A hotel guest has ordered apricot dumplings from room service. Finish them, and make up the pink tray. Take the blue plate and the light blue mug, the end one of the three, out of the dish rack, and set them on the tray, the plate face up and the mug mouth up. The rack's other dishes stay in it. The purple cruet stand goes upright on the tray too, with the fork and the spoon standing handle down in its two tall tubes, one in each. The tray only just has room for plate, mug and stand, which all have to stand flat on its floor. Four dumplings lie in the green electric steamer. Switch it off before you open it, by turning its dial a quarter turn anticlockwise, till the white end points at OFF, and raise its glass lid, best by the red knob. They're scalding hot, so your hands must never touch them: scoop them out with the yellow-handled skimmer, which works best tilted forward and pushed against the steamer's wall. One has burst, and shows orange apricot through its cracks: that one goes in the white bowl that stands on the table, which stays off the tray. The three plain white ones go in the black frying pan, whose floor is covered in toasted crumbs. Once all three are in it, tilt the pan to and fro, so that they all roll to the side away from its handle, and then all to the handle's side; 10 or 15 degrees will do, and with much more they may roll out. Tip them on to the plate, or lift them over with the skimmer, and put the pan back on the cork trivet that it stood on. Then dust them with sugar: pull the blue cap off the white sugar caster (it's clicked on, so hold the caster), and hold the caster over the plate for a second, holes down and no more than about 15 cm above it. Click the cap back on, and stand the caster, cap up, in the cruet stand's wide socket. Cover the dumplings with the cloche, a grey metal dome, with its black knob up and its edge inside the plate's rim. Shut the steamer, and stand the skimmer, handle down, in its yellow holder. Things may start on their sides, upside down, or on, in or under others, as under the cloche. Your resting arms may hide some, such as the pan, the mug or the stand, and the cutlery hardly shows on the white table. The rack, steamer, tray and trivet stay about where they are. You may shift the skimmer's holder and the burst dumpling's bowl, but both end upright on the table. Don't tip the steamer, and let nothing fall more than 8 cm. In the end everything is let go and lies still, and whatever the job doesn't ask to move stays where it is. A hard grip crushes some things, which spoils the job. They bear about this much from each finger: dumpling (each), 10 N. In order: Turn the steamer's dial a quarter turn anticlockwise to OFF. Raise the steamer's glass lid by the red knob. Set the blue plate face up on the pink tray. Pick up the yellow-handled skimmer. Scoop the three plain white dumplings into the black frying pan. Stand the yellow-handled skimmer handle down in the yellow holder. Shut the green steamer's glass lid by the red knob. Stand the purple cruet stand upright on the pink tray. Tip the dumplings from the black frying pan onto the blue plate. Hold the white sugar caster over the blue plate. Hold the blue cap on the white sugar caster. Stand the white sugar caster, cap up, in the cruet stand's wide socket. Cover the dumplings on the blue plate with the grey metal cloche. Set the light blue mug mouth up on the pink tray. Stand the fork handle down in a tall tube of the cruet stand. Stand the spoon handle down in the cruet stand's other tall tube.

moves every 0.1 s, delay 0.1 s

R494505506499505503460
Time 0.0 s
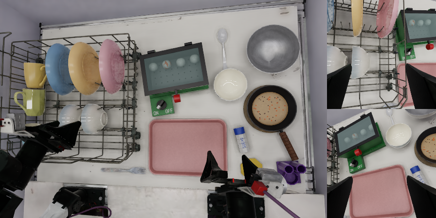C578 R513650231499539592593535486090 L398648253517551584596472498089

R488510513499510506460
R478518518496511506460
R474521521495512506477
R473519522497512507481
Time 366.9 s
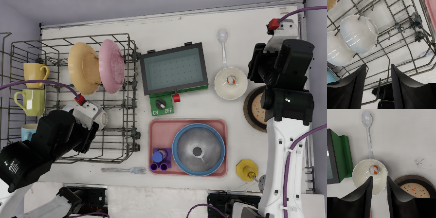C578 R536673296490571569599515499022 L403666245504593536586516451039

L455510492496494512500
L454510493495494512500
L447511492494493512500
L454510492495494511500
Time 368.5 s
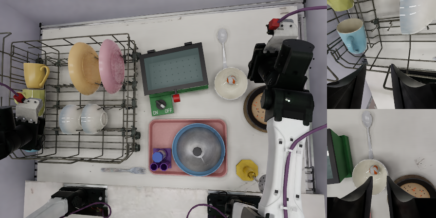C578 R536673296490571569599515499022 L357666241472592527593533484039

L457520493487495507500
L462523495486496507500
L472520497489499506500
L476518497490500505500
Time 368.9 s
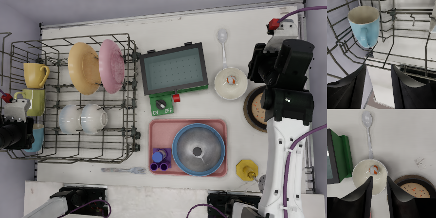C578 R536673296490571569599515499022 L344669240466592517593536491039

L479517496490500504500
L478518495489499503500
L481519496489499503500
L483517497490500503500
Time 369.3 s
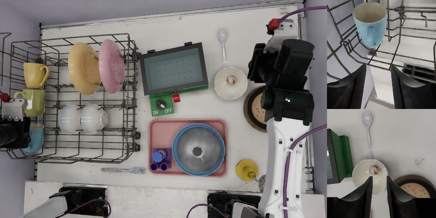C578 R536673296490571569599515499022 L339671239465593512593536492039

L485515497492500503500
L484514497492500503500
L484514496492500503500
L486514496491500503500
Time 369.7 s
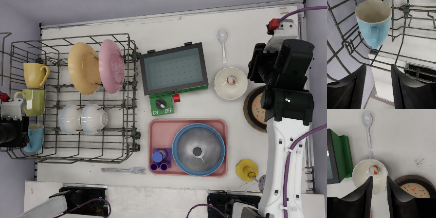C578 R536673296490571569599515499022 L337672239464593509593537493039

L489513497492501503500
L491511497493502502500
L492510498493502502500
L493510497494502502500
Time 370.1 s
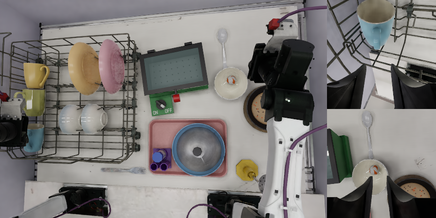C578 R536673296490571569599515499022 L335673239463593508593537493039

L494510498494502502500
L494510498494502502500
L495510497494501502500
L496508497495501501500
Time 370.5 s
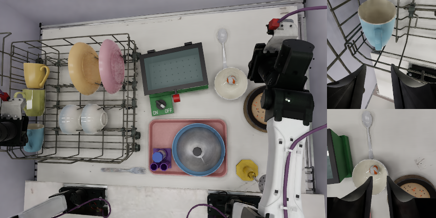C578 R536673296490571569599515499022 L335674239462592507592538492039

L498505497497500501500
L499501498
hold
hold
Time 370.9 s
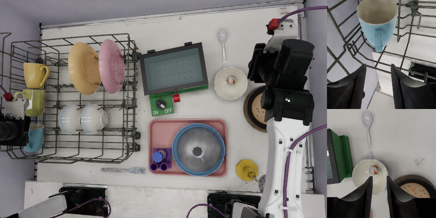C578 R536673296490571569599515499022 L334676238461592503592539490039

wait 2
L496506505503500501500
L490513509506501502500
L487523505505500502500
L485526500504500502500
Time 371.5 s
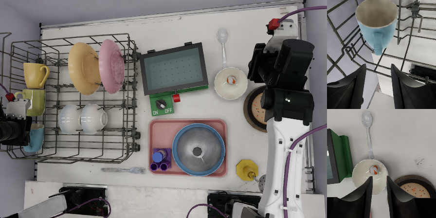C578 R536673296490571569599515499022 L332680238461592503591539490039

L488521499504500502500
L490514500504500502500
L492506503505501502500
L494503503505500501500
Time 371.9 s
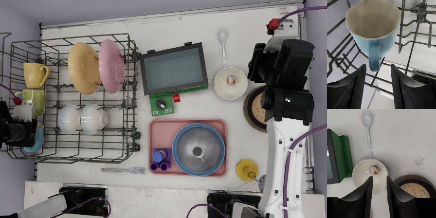C578 R536673296490571569599515499022 L329689236461592501592539490039

L496499502504500501500
L498496502504500501500
L500495503503501501500
L500495502503501501500
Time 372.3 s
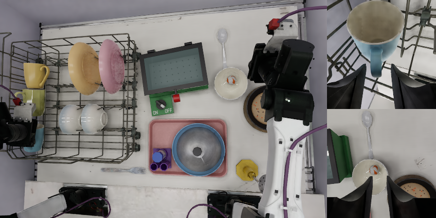C578 R536673296490571569599515499022 L328690236460592502591540491039

L500495501
L501495501
L501495501502501500461
L501497501502500500461
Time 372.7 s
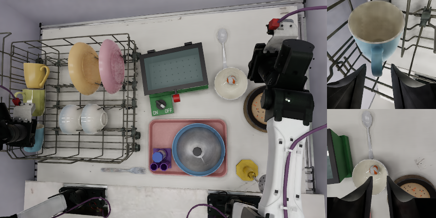C578 R536673296490571569599515499022 L328689236460591504591541492023

L500499501501500499477
L500500501500500500487
L501499501500500500487
L501500501500500500487
L504495497499499499490
L507491493497498498490
L511482492497498498490
L514473493497498498490
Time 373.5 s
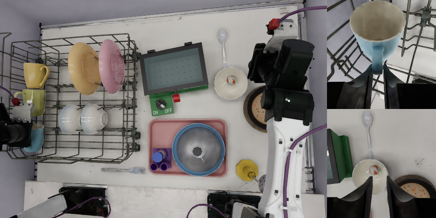C578 R536673296490571569599515499022 L328688236460592503591540491014

L518462497499498500490
L521454500502498501490
L521450503504498502490
L519448504506498502490
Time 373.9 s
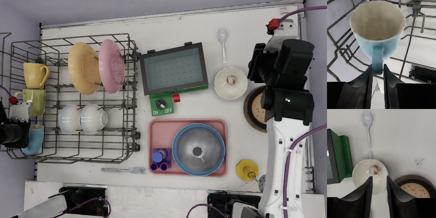C578 R536673296490571569599515499022 L334678237461592504592539490014

L514455503506498502490
L511463503505498503490
L507476498502498502490
L504484497501498502490
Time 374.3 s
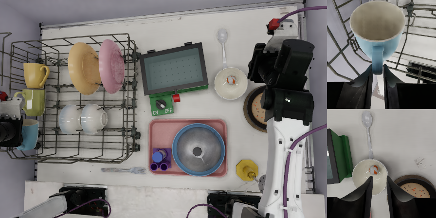C578 R536673296490571569599515499022 L338668239461592510591540492014

L501489496500497502490
L500490497501497502490
L500490499501498503490
L499490500502498503490
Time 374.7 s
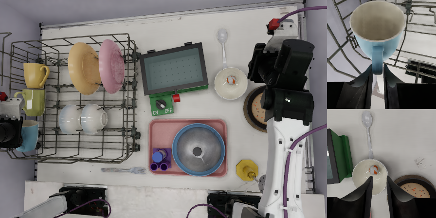C578 R536673296490571569599515499022 L338668238461592508592539492014

L499491500502498503490
L498493500501499502490
L498495499
L498497499
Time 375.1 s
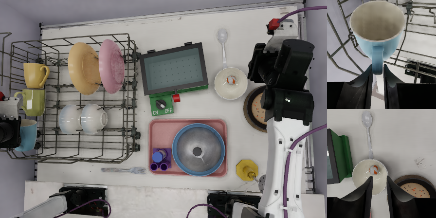C578 R536673296490571569599515499022 L338666239460591509591541494014

hold
hold
hold
hold
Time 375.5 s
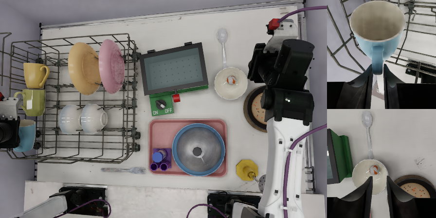C578 R536673296490571569599515499022 L338665239459591509591541494014

L507497505502506498490
L515494509504511497490
L525487514508518495490
L533480519512523494490
L537476522515526492490
L538475525516527492490
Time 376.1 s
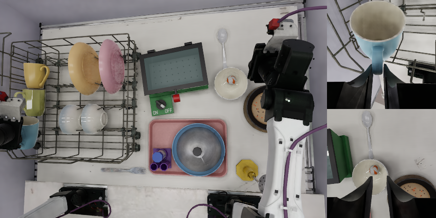C578 R536673296490571569599515499022 L344661240463591519590540484014

L539476528516527492490
L540477530516528492490
R487496494498499502524 L541477532516528491490
R474492488495497504524 L542475532517529491490
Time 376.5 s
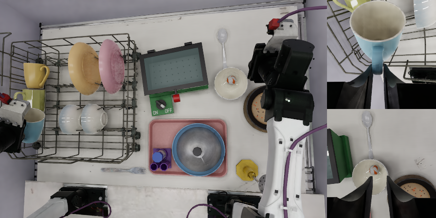C578 R536673296490571569599515499028 L355654245476589539586538466014

R463484486495495505518 L539477530516527492490
R454475486497493505500 L537479528515525492490
R453467488499493505500 L535481526514523493490
R466472489500495505500 L528485524512518494490
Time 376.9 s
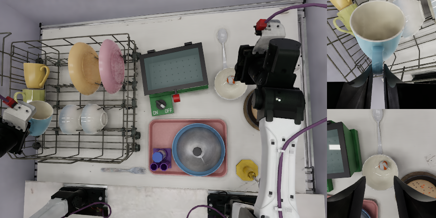C578 R525671294483574565598518504046 L364649248489586549579538452014

R467470488500495505500 L529485524513518494490
R465470487500495505500 L530484523513519493490
R457466487500493505500 L534483524514521493490
R463471488500494505500 L530485522512518493490
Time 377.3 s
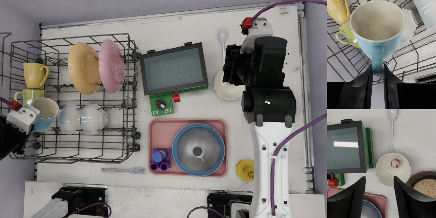C578 R516664293478573565597521509046 L369648249497584554573538444014

R464471488500494505500 L531486522512519493490
R465473488500494505500 L533487521512519493490
R459469488500493505500 L537486521512521492490
R463475490500493505500 L533487520512519493490
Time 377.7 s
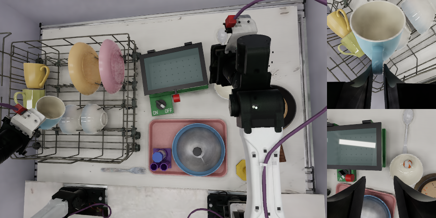C578 R506656291472571565596523515046 L375646251506582556567539436014

R463480489499493505500 L534489519511520492490
R463486488498493505500 L536490519510521493490
R457485487498492506500 L541492518510523492490
R465488491498494505500 L535493517509519493490
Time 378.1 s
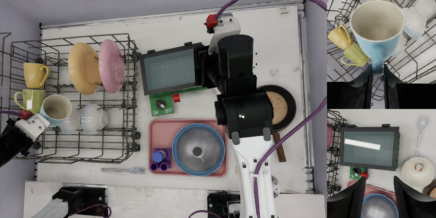C578 R498649289467568565594526521046 L380645251514581558560539430014

R464491490498493505500 L536494516509520492490
R463494488497493505500 L538497515508521492490
R457494486497492506500 L543498514508524492490
R451494482498490506500 L547499512508526492490
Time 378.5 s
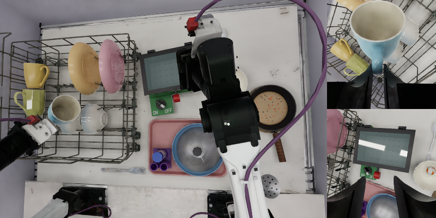C578 R486645286459566563591529529046 L387645252524579556549540423014

R451495480498490507500 L548499512508526492490
R453496479498491507500 L547499512508526491490
R454498476498491507500 L547499511507526491490
R455501473498491506500 L547500511507526491490
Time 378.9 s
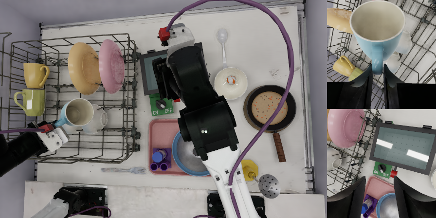C578 R472644281450565558587534537046 L396646251535578552536540415014

R456503470498490506500 L549501511506526491490
R468498476499493506500 L542502511505522491490
R469496476500493506500 L540504512504520492490
R469496475500493506500 L540506512503519492490
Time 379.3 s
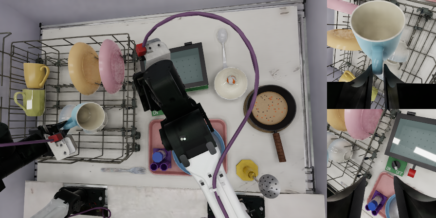C578 R461647274444565551582537542046 L403646250544577547523541412014

R464500471500491506500 L542507511503520492490
R468499474499492505500 L539506511502518492490
R472499477499493505500 L532504511503514492490
R477497481500495505500 L526501511503511492490
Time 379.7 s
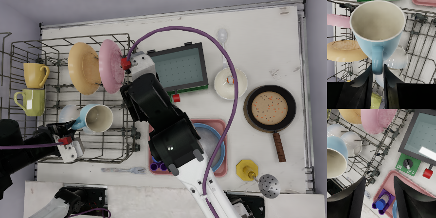C578 R452648267439564546578540548046 L408648251548577542514540409014

R479499481500495504500 L523499511504509491490
R481499481499495504500 L522499510503509491490
R484496485500495504500 L522500510503509491490
R487496487500496504500 L522499510503509492490
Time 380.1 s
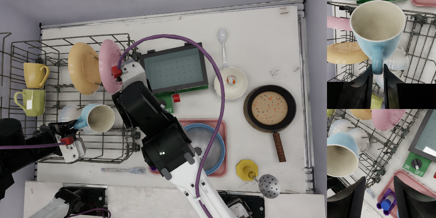C578 R447650263436564543575542551046 L409648251549577541513540410014

R488496487500496503500 L520499509503508492490
R488497486500496503500 L517497508503506493490
R488496486500496503500 L513496505502505494490
R489497487500497503500 L509495503502503496490
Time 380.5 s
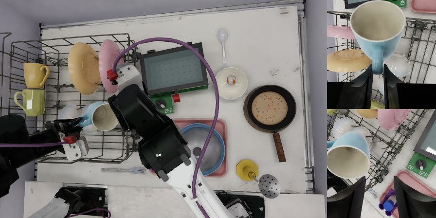C578 R444650261434563541574543552046 L413649253555574540510541410014

R491496489500497503500 L505496501501502497490
R494496490500498503500 L502498500
R496495492500498502500
R497495492
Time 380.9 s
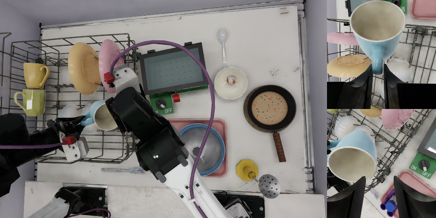C578 R443651260434563540573543553046 L414648253558572539509542410014

R497495493 L498500499
R497495492 L498500499
R497495493 L498500499
R498496494 L498500499
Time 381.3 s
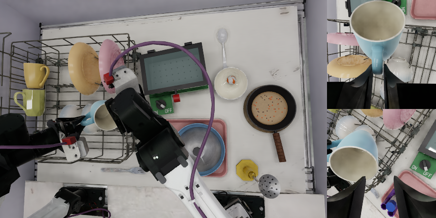C578 R442650259433562540572544553046 L414648253558572539509542410014

R499499497 L498500499
R500502500 L498500499
R500504501
R500503501 L498500499
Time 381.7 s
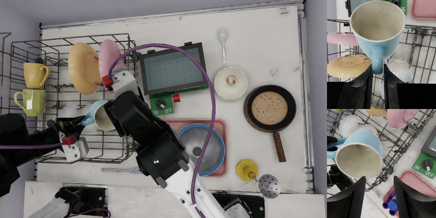C578 R442649258432562539571544554046 L414648253558572539509542410014

R499502502
R499501502
hold
hold
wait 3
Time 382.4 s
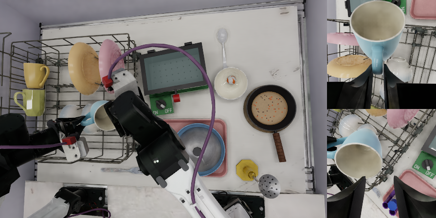C578 R442649258432562539572544554046 L414648253558572539509542410014

hold
hold
hold
R495502506501501501488
R490504510502501501488
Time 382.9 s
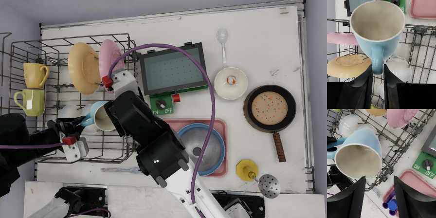C578 R442649258432562539572544554043 L414649253557572539509541409014

R487508512502501501491
R487510511
R490509509
R494506507
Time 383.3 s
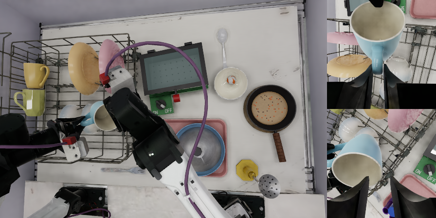C578 R438652261431561539571545554035 L414649253557572539509542410014

R495505506
R495507506
R495510506
R496510505
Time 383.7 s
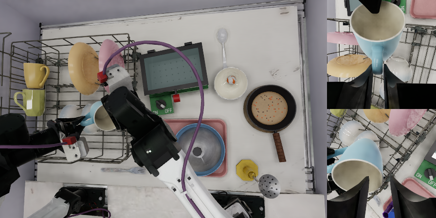C578 R436653262431560540571545555035 L414649253557572539509542410014

R497509504499501498500
R497509503
R498507503
R499504502
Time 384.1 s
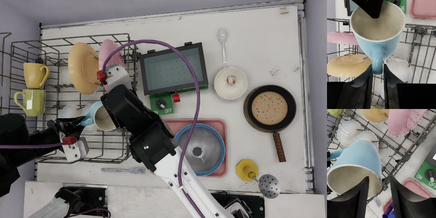C578 R435656263431561539571545554035 L414649253557572539509542410014

hold
R501499502
R501499502501501499466
R501499501501501499466
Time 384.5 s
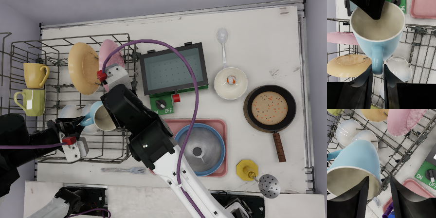C578 R435656263431561539571545554022 L414648253557572539509542410014

R501499501501501499479
R501499501501501499495
R501499501501501499495
R501499501500501500495
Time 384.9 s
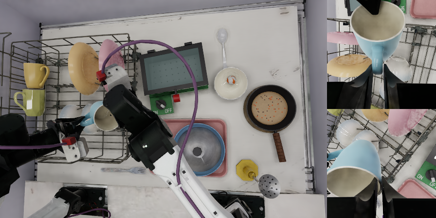C578 R435656263431561539571545554006 L414648253557572539509542410014

R501499501
R501499501
R501499501
hold
R501499501
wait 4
L500500500500500500525
L500500500500500500525
L500500500500500500523
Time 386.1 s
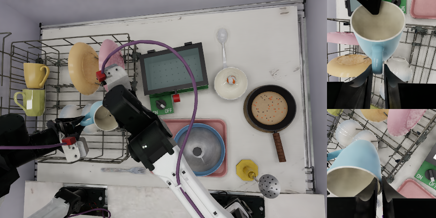C578 R436657263434563540573543553005 L414647254558571541510543410036

R497494500 L500504499
R496490500502498503500 L500508498497500502500
R496489500503498504500 L499508498496500502500
R496490500503498503496 L499508499497500502500
R496491500502498503496 L494505492495501502500
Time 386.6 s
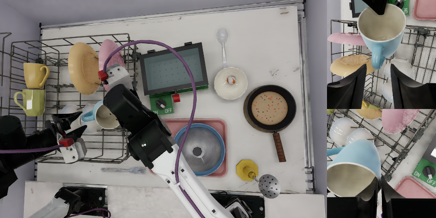C578 R436658263435564540574543552005 L414646254558570541510544411038

R496491499502498503496 L489502486493501503500
R497491500502499503496 L490501485494501503500
R498493500502499502496 L488493486496501502500
R499494500 L486489487497501501500
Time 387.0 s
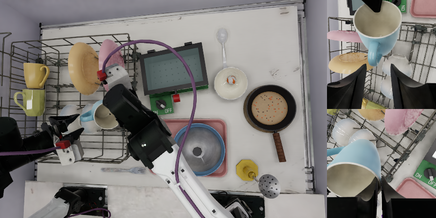C578 R435657264433563539572544553005 L412645251557572539509542410038

R500496499 L486484490499501500500
R501497499 L488485492500501499500
R501497499 L494494492
R502497499 L497500492497502500500
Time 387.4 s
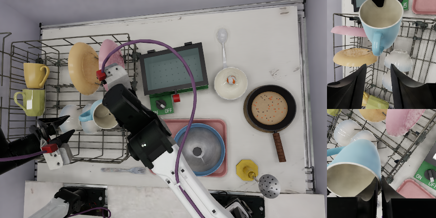C578 R435657264432562540572544554005 L408640250557571542511544411038

R502497499 L499502493
R502498499 L500501494
R501498499 L500502495
R501498499 L500502496
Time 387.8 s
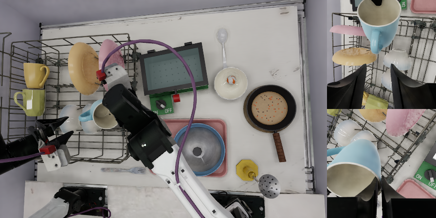C578 R435657264432562540572544554005 L408640250557572541510543410038

L500502497
L500501498
hold
hold
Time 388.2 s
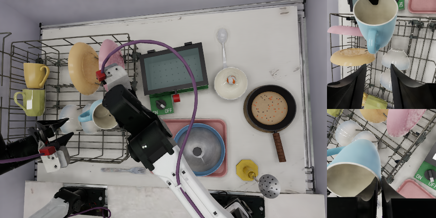C578 R435656264432562540572544554005 L408640249557572539509542410038

hold
hold
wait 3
R513507493495505495496 L497507496501494504483
R526511486490510491496 L494514491501489508483
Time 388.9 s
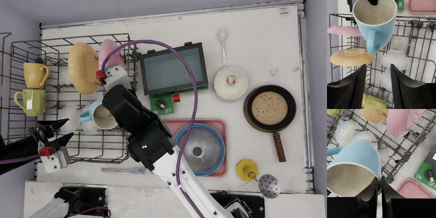C578 R435656263432562540572544554005 L408640249557572539509542410033

R536512480488514488496 L495523480501487511488
R542510476487516487496 L498526471501487512500
R541511477487516487496 L498524472502487511500
R542516477486517486496 L497524474503485511500
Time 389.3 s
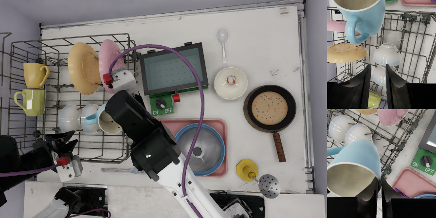C578 R443654258441569542580542544005 L409647238547579540508541409021

R542522478484518485496 L496527475503484512500
R541525479484518485496 L496527477503483511500
R538526481485518485496 L497526477503484510500
R535526482486518486496 L498525476503484510500
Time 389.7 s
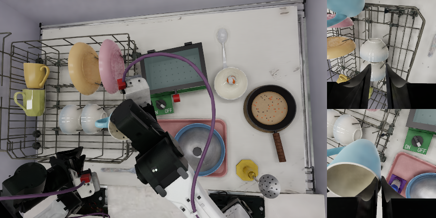C578 R452655253453577542588538529005 L411655228536584542507542409021

R532526483486518486496 L500525475503486509500
R529530482485518486496 L501527473503487509500
R526534482485518485496 L500528472503488509500
R524535483485518485496 L500528472503489510500
